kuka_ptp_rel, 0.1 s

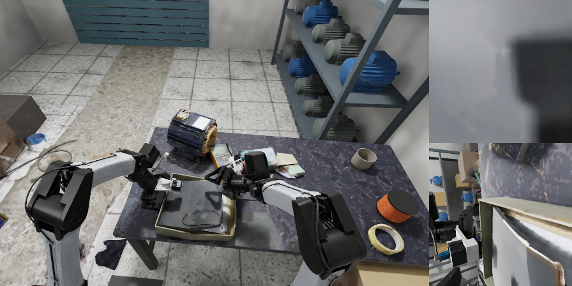R joints 16 100 53 3 -46 50, 367 -67 107, 28 83 -48, -7 -48 -87, 73. L joints -18 118 79 -46 23 79, 350 117 15, -5 -40 -92, -99 13 0, 95. Camera -71 -63 801, 67 -1 -74, 2 -100 2

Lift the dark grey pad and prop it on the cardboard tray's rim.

R: PTP_REL {A1 0.46, A2 -1.77, A3 -2.38, A4 0.94, A5 0.41, A6 0.59}
R: GRIP(58.8)
